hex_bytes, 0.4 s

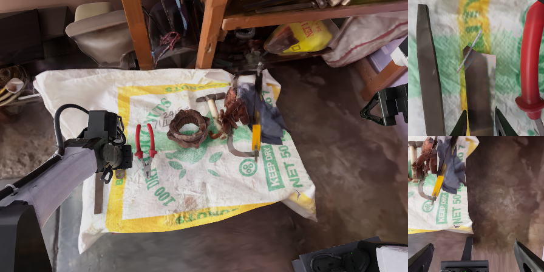R 367 373 276, -9 89 44, 98 0 18, 92. L -257 645 289, -12 93 36, 99 8 11, 32. Camera 679, 0 87 50, 100 0 0

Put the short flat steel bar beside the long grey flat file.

8008008008008008000008038067FD8097F680EFFF
